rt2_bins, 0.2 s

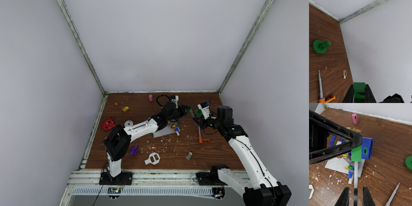R 293 -198 248, 64 50 -58, 50 -85 -19, 21. L 355 -156 268, 50 -84 -20, -26 -36 90, 16. Camera -130 49 910, 64 2 -77, 0 -100 -2

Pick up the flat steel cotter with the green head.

0 130 130 126 128 128 128 200 128 128 128 128 128 128 255
